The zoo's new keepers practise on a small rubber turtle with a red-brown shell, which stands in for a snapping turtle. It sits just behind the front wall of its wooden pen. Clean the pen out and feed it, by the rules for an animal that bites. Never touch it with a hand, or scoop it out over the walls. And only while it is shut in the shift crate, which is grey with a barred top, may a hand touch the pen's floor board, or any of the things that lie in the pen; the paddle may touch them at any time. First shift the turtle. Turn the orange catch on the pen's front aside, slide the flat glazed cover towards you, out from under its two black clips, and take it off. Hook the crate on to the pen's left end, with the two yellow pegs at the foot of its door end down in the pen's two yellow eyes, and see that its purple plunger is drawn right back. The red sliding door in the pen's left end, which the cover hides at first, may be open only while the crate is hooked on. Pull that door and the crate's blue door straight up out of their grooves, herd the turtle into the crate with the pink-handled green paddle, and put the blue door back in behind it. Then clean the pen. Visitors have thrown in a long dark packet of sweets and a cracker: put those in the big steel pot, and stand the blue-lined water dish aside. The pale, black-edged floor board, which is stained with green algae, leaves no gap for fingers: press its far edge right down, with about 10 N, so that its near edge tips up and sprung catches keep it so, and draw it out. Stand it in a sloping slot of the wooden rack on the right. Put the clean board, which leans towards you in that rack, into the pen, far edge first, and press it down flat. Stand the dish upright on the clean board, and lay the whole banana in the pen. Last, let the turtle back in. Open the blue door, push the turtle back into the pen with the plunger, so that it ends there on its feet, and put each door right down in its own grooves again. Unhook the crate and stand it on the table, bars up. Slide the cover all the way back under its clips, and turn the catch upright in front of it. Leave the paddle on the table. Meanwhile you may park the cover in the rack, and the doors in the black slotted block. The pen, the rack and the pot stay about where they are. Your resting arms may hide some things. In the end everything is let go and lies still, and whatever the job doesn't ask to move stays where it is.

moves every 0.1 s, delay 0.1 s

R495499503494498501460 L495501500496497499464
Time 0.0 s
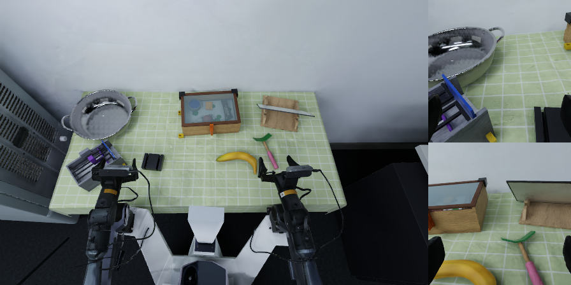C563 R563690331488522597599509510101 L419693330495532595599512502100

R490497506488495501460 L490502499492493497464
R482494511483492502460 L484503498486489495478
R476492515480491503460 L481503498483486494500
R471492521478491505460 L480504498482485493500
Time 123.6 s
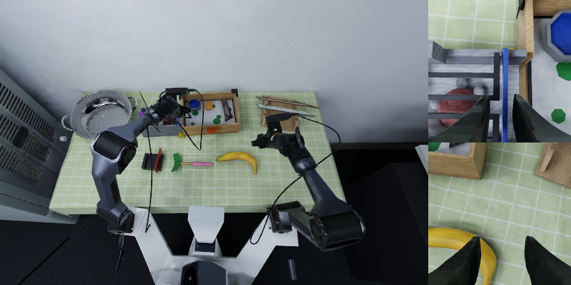C563 R556694353490585552598499521036 L464708393496588547600500507019

L507467499500501499500
L511465500501502498500
L522474502502503497537
L531484504502505497537
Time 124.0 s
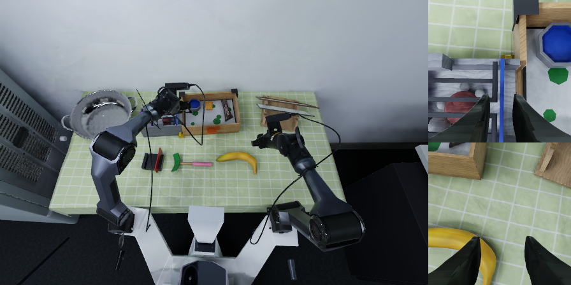C563 R556694353490585552598499521036 L466700395497588547600500507032

L541492506502506497523
L546500507501507496500
L546503507501506496500
L546503507501506496500
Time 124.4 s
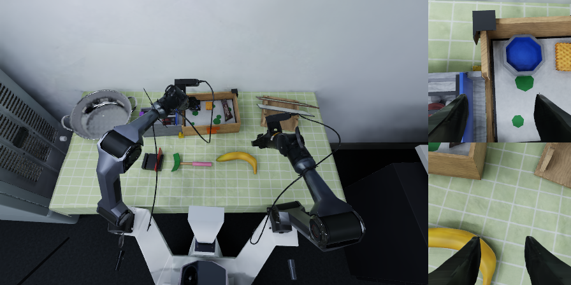C563 R556694353490585552598499521036 L478700398504587550600496500055

L547502508502507496500
L549501508502507496500
L535500505502505497500
L535499504502505496500
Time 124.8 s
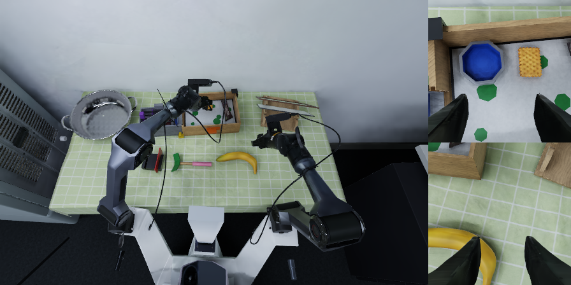C563 R556694353490585552598499521036 L492702401510585552600493494055

L538499506502505496500
L546499509503506495500
L550500508502507495500
L546501505502507496500
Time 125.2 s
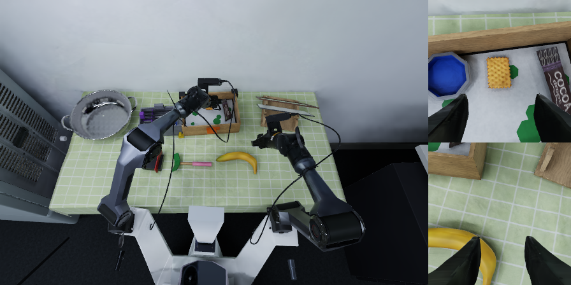C563 R556694353490585552598499521036 L504703405516583554599488489055

L539501503501506497500
L532500502501505498500
L522499500500504499500
L519498498500504499500
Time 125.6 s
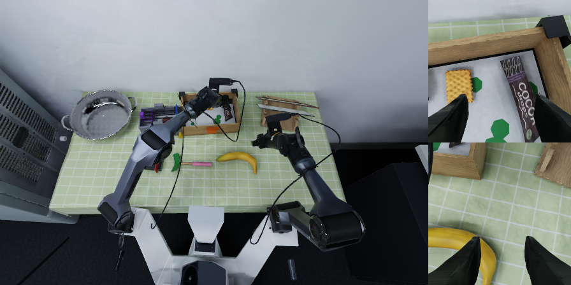C563 R556694353490585552598499521036 L514705408521581555598486484055

L517497498500503499500
L517497498500503499500
L516497497500503499500
L515498496499503499500
